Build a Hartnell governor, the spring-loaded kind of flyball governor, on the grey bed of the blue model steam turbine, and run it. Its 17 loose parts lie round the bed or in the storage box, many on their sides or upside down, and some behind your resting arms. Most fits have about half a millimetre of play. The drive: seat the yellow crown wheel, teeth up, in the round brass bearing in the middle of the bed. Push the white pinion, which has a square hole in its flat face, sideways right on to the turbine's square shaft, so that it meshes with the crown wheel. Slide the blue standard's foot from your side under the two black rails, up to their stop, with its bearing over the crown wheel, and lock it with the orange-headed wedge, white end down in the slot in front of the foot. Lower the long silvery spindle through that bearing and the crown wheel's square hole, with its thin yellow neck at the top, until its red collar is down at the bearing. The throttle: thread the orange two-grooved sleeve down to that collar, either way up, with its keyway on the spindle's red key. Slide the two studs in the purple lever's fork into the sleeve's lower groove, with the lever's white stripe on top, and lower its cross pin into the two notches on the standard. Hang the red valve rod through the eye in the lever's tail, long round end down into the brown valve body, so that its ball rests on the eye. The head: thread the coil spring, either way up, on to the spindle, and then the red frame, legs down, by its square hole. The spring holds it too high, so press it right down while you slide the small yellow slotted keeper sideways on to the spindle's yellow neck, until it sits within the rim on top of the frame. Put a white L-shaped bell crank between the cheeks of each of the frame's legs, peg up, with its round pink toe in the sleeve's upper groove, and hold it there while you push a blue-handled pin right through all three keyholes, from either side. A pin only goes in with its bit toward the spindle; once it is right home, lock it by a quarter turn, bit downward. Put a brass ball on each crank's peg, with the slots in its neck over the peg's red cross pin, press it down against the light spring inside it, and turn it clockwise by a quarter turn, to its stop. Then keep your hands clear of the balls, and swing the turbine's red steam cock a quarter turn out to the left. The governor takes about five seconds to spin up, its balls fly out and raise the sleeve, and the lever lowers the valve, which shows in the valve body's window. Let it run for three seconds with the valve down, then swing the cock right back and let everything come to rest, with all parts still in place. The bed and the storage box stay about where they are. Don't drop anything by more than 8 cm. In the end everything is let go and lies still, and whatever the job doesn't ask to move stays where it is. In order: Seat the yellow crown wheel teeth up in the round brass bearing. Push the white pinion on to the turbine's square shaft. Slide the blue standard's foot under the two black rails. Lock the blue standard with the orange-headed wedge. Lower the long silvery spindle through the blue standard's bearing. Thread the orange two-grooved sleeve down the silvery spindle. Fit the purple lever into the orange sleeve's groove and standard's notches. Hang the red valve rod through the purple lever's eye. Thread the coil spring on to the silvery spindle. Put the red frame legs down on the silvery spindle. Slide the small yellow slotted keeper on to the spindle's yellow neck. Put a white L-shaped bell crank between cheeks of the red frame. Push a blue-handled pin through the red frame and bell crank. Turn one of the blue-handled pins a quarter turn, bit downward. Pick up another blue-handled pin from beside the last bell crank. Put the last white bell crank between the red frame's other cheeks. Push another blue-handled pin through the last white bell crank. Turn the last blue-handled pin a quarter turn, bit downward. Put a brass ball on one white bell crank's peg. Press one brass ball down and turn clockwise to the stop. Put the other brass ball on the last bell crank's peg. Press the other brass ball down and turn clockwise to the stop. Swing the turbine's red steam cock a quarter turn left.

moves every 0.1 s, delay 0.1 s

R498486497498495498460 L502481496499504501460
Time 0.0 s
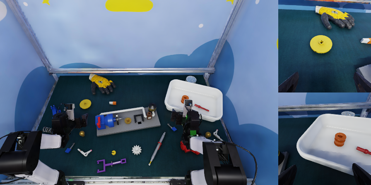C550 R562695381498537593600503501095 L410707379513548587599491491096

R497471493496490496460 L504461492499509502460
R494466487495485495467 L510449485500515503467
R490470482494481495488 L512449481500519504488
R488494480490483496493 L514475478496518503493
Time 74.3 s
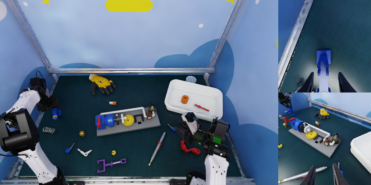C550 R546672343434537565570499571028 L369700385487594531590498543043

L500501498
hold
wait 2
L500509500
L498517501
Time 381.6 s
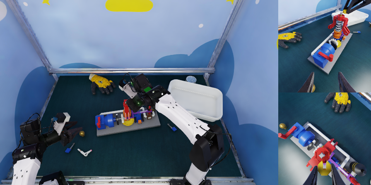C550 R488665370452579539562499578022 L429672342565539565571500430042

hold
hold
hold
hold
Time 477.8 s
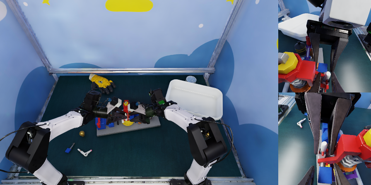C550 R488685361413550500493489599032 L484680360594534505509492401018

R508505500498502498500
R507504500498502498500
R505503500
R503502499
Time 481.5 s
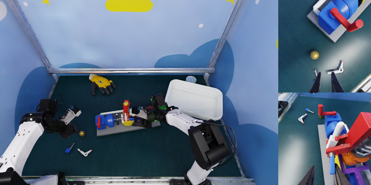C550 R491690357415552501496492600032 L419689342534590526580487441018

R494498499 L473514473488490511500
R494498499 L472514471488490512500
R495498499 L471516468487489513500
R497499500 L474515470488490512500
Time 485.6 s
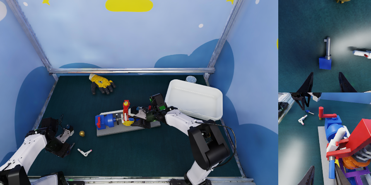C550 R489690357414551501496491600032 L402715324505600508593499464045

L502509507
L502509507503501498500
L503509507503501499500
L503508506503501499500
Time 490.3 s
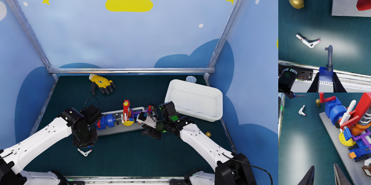C550 R505685342427566516522500598032 L442691324501600498597500525023

R519504492497518494500 L536511506506479502490
R520504493497519495500 L536513506507478502490
R520504494498519495500 L535514504507480502490
R520504495498520496500 L536517502508481501490
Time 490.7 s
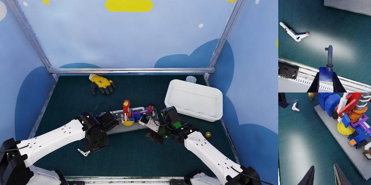C550 R510687339434571524536502593032 L453696321497600498592503539023

R521504496499520496500 L535518501508481501490
R521505496499520496500 L533519500508482500490
R521504498500520497500 L527523500508483500490
R519503499500519498500 L522524501508486500490
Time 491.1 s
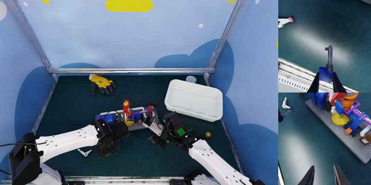C550 R515688336441574533550502586032 L464703318496600500586503551023

R518503500500517498500 L515525501507488501490
R516502501501515499500 L511523501505490502490
R513502502501512499500 L507517503505492501490
R513502501501512499500 L504514505505494501490
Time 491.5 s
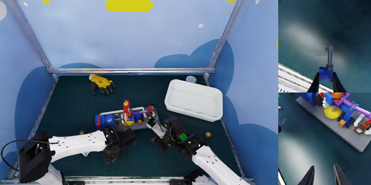C550 R519689335447575540562501579032 L470710316496600503581501559023

R512501501502512500500 L500513506504496502490
R513500501502512500500 L498513506504498502490
R513500502503512500500 L497513506503499503490
R512499503502512500500 L497512506503499503490
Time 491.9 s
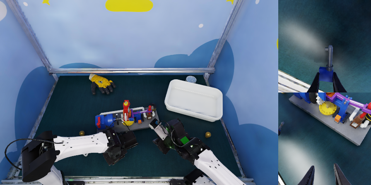C550 R522690334451575544568501573032 L471714316497600504579500562023

R511500502502511500500 L497511506503499503490
R509500503502508500500 L496511505503499503490
R506499503502506500500 L496510505503499503490
R505499504502504500500 L496507505503499503490
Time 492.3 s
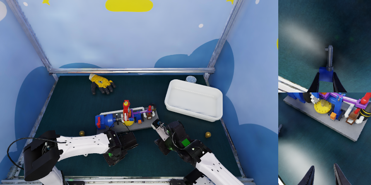C550 R524690333454575547573501569032 L471717316497600504579500562023

R504498504503504500500 L496505505503499503490
R503498504503503501500 L496503505503499503490
R503498504503503501500 L495503504503499503490
R502497504503503501500 L495503504503500503490
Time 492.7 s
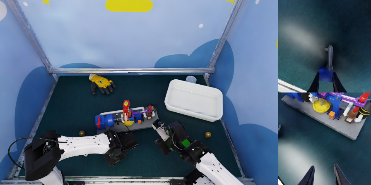C550 R525691333455576548574501567032 L471717316498600504578499562023

R501496504503502501500 L495503503502500503490
R500496504 L497502502
R499497503 L498501501
R499499502
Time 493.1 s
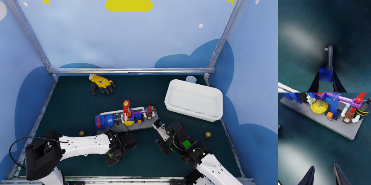C550 R525690334456575550575500566032 L470718317495600506578500562023

hold
hold
hold
hold
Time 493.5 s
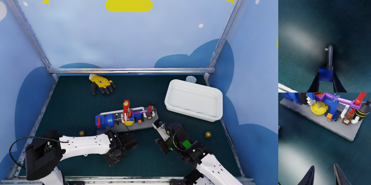C550 R525690334456574551575500566032 L470718317495600507578500562023

L500499500500500500514
L500499500500500500512
L500500500500500500511
hold
hold
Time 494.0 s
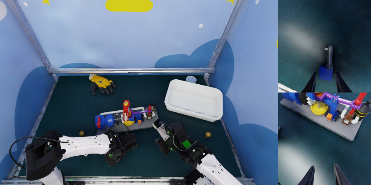C550 R525690334456574551575500566032 L470718317495600507578500562034

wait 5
L500492499
L501485499
R498500499 L502470498
R496500499499500499500 L506456499
R492501499 L494457507501497498500
R490500500498501499500 L478464515501495499500
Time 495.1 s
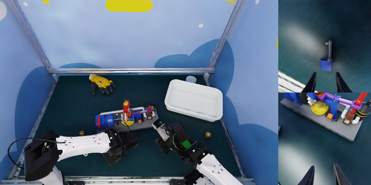C550 R524690334456574550575499567032 L471712317494600506578501562034

R488499501498502499500 L463475520500493500500
R484498503498503499500 L457481522499493501500
R478494504499504499500 L456486518499495501500
R475492506499505500500 L455490515499496501500
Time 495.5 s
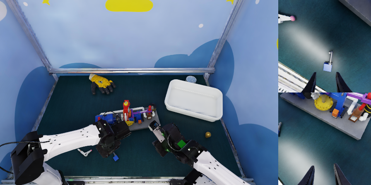C550 R521693332458578546574500568032 L461704323495600506572500570034

R482491507500505501500 L469493509
R479493505501506501500 L469493508500499500500
R472495501502506500500 L466494507500498499500
R462496499501505499500 L457494508500496499500
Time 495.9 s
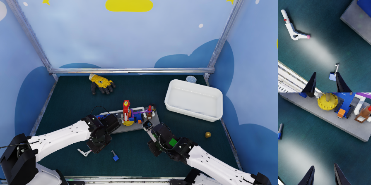C550 R514694331461581544575500567032 L450703327493600505567501574034

R472494503502506500500 L468493506501497499500
R475495502503507501500 L470495502501498499500
R472495499504507501500 L467497500501498499500
R464499494504506500500 L457498500500495500500
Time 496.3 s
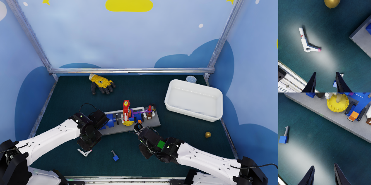C550 R505696329464582544575498566032 L439702328493600504562501578034

R473497498503506501500 L469497501501497499500
R475497497504507502500 L472502498501498499500
R473498494505506502500 L469508494501498500500
R466501488506505501500 L463511493501495500500
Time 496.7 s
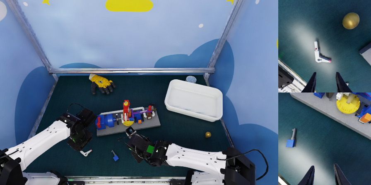C550 R496698325466582545576495565032 L427703327492600503556502583034

R464504484506505502500 L476510499503498499500
R465504484507506503500 L490509504504501499500
R468502486507506504500 L499508507504503498500
R472502488507506504500 L501504508504503498500
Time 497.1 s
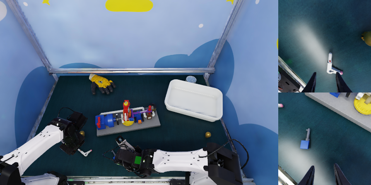C550 R486703317467581548575492566032 L419707324492600501551504586034

R477502491507506504500 L501501507504502498500
R481502492506505504500 L502499507503502499500
R484502494506504504500 L501499505503501499500
R486500496505504503500 L501499505
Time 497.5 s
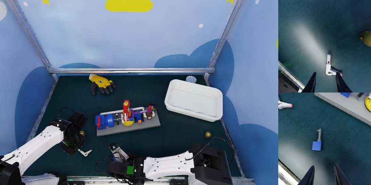C550 R479706312466579551576491564032 L419707325492600502552503585034

R488499497505504503500 L500499505
R489498498504503503500 L501499504
R492500501504503502500 L500499503
R493501504503503501500
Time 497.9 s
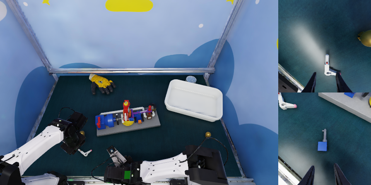C550 R477707310465577553577491563032 L420707326493600503553501585034

R495504506503503501500
R495503506503502501500
R496500506503502501500
R499500505503502500500
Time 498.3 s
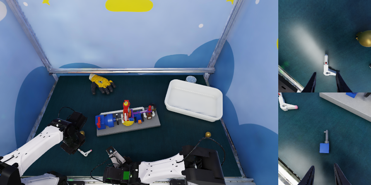C550 R475708310464576554577492563032 L420707326493600505553500585034

R501501504503502498500
R501501504503502498500
R502502504503502498500
R501500504502502498500
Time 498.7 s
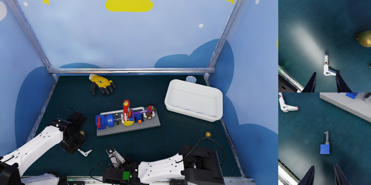C550 R475708311464576555578492563032 L420707326493600504553500585034

R500498503
R500498502
hold
hold
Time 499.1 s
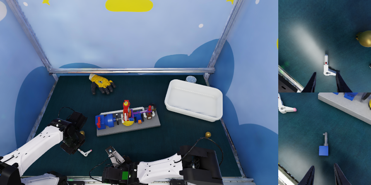C550 R475708311465575556578490562032 L420707326493600504553500585034

hold
hold
hold
hold
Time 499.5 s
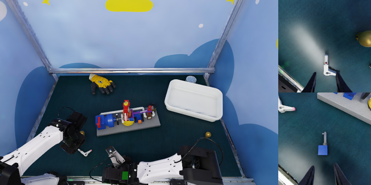C550 R475708311466575556578490561032 L420707326493600504553500585034

R497503501 L500505500
R494506503500500498500 L499509500501501500500
R491509505499500497500 L499513502
R490509507499499497500 L499513504
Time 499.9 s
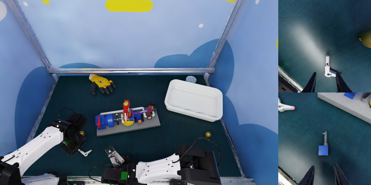C550 R474710312467576556578488561032 L419709325493600504553501585034

R493509508 L500513507503501499500
R495510508 L500515507
R494510506 L501515506
R492509505 L501514506
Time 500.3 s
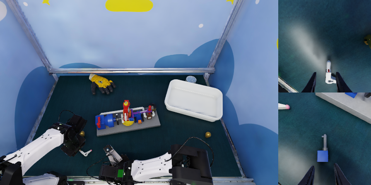C550 R473712315471576557579485560032 L418713325493600505553499585034

R492509503499498501500 L501512506
R492508503499498501500 L501511506
R492508503498498502500 L501510505
R491506504498498502500 L501510504
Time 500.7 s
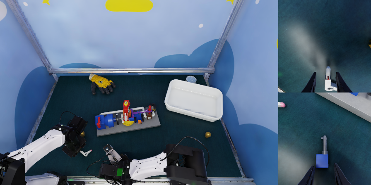C550 R472715316471576558579484560032 L418717326493600506553499585034

R491504503498497502500 L501509504
R493503500498497502500 L501506503
R495503499498497502500 L501504503
R496503498498497501500 L501502502
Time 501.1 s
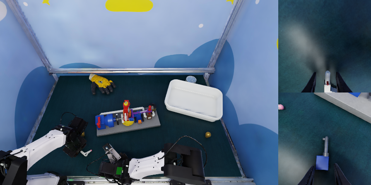C550 R471716318471576558579485560032 L418719327493600506553498585034

R497503498498498501500 L501502502
R498504498498498501500 L500502501
R498503498 L500502501
R499503499 L500502501
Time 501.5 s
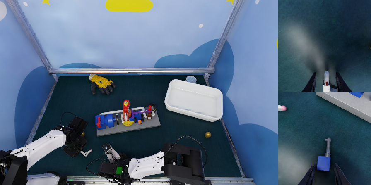C550 R470716317469576557578487561032 L418719327493600506554498584034

R501503499
R503503499
R503502499
R502501500
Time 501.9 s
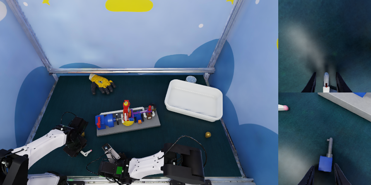C550 R470717317468577556578488561032 L418719327493600506554498584034

hold
hold
R500500500500500499468 L500500500500500500466
R501500500500500499468 L500500500500500500466
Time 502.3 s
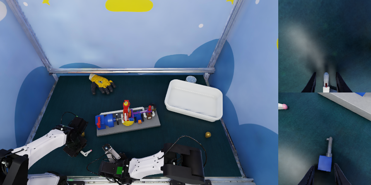C550 R470717317468577556578487561028 L418719327493600506554498584025

R500500500500500500477 L500500500500500500486
R501500500500500499477 L501500500500500500494
R500500500500500499477 L500500500500500500494
L500500500500500500494
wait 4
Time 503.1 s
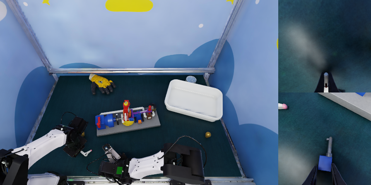C550 R470717317469577556578487561023 L418719327493600506554498584007

hold
hold
hold
R500500500500500500514
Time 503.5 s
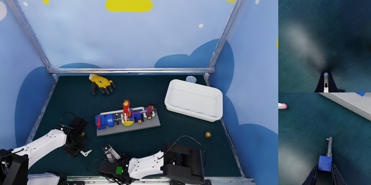C550 R470717317469577556578487561023 L418719327493600506554498584007

R500500500500500500513
R500500500500500501512
hold
hold
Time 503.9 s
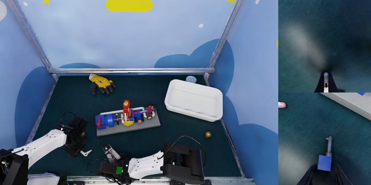C550 R470717317469577556578486561035 L418719327493600506554498584007

hold
hold
hold
hold
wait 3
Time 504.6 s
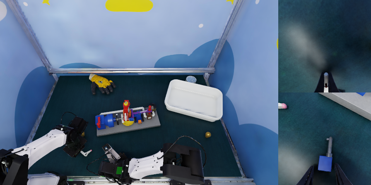C550 R470717317469577556578487561035 L418719327493600506554498584007

R501497501499502499500
R500495502498504498500
R500494503497507497500
R499494503496509497500
